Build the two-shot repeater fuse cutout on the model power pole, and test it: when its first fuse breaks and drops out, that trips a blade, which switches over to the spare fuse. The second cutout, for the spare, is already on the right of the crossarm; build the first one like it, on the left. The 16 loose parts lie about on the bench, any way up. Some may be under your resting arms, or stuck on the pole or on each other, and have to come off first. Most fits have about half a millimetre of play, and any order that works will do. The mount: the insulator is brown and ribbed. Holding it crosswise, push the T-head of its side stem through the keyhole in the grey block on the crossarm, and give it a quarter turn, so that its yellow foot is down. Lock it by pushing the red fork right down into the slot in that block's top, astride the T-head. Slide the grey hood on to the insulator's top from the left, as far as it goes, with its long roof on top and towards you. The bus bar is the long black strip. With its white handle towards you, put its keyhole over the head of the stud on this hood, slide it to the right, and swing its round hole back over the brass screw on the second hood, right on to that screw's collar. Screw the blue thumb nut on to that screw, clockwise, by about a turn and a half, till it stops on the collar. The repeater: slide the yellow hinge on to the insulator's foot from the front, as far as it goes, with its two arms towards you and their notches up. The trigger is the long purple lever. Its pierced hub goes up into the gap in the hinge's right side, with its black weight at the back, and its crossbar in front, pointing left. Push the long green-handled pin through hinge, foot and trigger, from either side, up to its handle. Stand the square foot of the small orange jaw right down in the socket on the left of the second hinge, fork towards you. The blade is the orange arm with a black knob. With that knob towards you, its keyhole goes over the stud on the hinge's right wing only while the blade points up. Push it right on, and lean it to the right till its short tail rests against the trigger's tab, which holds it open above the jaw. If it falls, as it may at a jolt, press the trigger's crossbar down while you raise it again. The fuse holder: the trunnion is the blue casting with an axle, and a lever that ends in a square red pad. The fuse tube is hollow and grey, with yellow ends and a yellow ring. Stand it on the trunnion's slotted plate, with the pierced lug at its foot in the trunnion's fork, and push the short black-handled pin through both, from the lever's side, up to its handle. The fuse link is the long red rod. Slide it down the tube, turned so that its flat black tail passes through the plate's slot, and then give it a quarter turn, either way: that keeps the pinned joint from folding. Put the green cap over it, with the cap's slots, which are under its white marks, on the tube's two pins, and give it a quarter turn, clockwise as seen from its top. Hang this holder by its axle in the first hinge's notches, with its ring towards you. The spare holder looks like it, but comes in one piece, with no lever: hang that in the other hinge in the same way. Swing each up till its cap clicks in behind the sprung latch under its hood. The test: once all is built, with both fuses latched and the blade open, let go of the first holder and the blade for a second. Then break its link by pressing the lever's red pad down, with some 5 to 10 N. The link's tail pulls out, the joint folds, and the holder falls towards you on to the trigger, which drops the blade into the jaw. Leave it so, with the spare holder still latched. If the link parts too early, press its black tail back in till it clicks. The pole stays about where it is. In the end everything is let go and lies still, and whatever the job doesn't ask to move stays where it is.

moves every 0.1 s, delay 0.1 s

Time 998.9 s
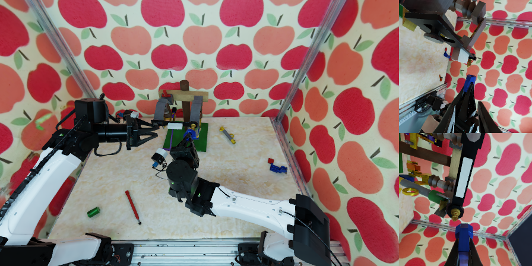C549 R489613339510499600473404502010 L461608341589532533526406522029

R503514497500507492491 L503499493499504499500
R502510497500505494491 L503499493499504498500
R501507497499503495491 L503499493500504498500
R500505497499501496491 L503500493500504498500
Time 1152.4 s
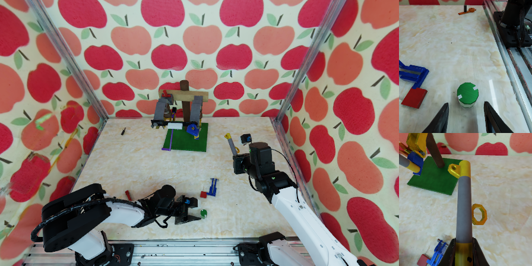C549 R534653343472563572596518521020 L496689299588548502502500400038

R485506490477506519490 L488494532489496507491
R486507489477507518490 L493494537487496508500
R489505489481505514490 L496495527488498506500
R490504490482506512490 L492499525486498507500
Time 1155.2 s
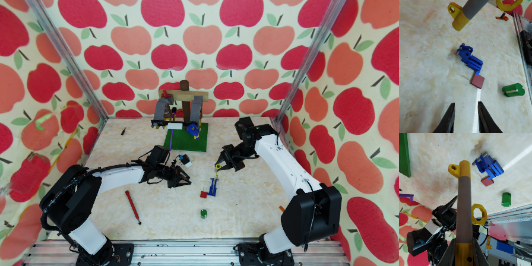C549 R515651331439580496543529415020 L485682330581558497520467408030

R492487482466514506490
R494493485473511504490
R497499485479507503490
R498503486485504502490
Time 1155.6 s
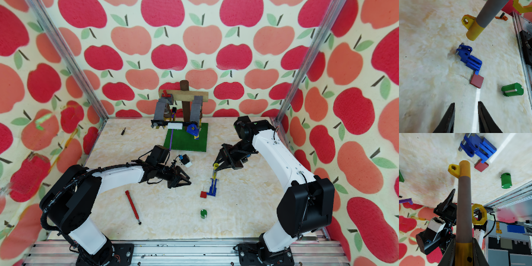C549 R513650330436576488533513406020 L485682330581558497520467408030

R499506487487503502490
R499510488488502502490
R499510489489502502490
R499507491491502502490
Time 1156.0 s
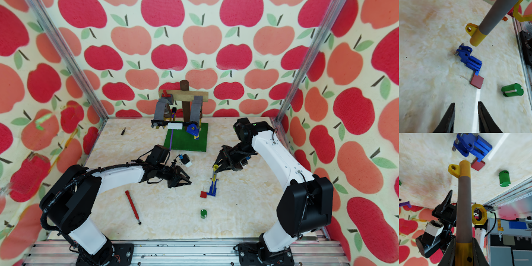C549 R512652329435575486531509405020 L486682330581558497520467408030

R499503491491501502490
R499501491491501502490
R500500490491501502490
R500500490491501502490
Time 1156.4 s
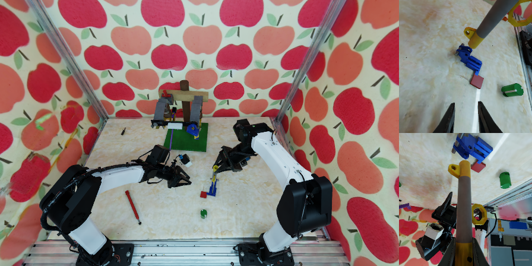C549 R512653330435575486531509405020 L486682330581558497520467408030

R500500490491501501490
R500500490490501501490
R500500489490501501490
R500500489491501501490
R500500489491501501490
R500500490491501502490
R500500489490501501490
R500500489490501501490
R500500489490501501490
R500500489490501501490
R500500489490501501490
R500500490491501501490
R500499492493501501490
R500498494495501501490
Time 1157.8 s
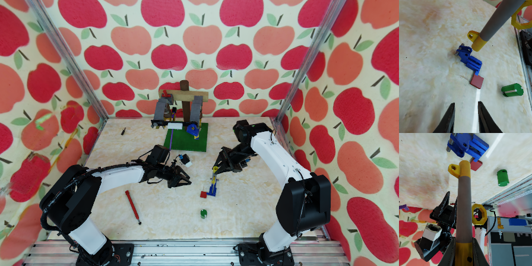C549 R512653328434573483530505405020 L486682330581558497520467408030

R501498495497501501490
R501499496497500500490
R501499496
R501499496
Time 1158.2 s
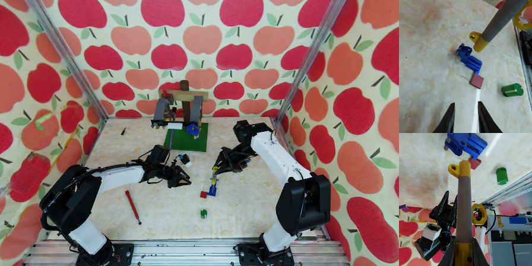C549 R512653328434573482530504405020 L486682330581558497520467408030

R501499496
R500499497
R500499497
R500499497
R500499497
R500499497
R500499498
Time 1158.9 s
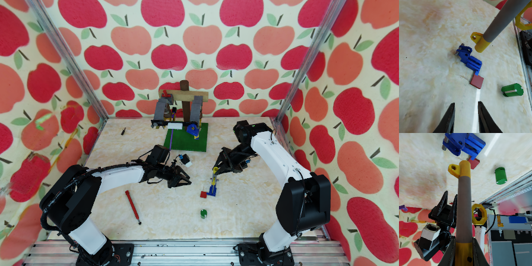C549 R512653328434573481530503405020 L486682330581558497520467408030

hold
hold
hold
hold
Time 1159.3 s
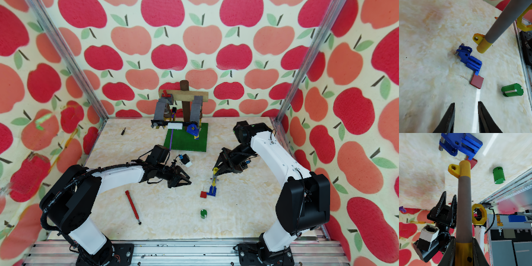C549 R512653327434573480530501405020 L486682330581558497520467408029

R500503501
R500508501
R500509501
R501512500
R501514500
R501515500
R501512501500500500490
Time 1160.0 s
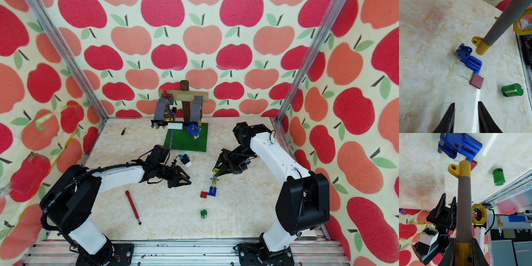C549 R512655327434573480530501405020 L486682330581558497520467408029

R501512501
R501512501
R501513500
R501510501
